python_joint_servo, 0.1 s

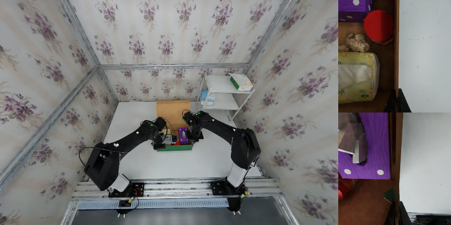R joints 34 108 86 -75 -5 32, 257 -113 89, -15 0 -99, 1 -100 -1, 5. L joints -34 92 66 -54 17 52, 231 87 88, -3 -33 -94, -100 -2 4, 3. Camera -56 59 788, 64 -1 -77, -2 -100 1
right.servo_j([0.585, 1.886, 1.503, -1.311, -0.089, 0.561])
right.gripper.move(0.005)
left.servo_j([-0.600, 1.609, 1.144, -0.941, 0.297, 0.914])
left.gripper.move(0.003)

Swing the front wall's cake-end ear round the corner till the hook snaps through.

right.servo_j([0.585, 1.889, 1.507, -1.315, -0.087, 0.560])
right.gripper.move(0.000)
left.gripper.move(0.000)
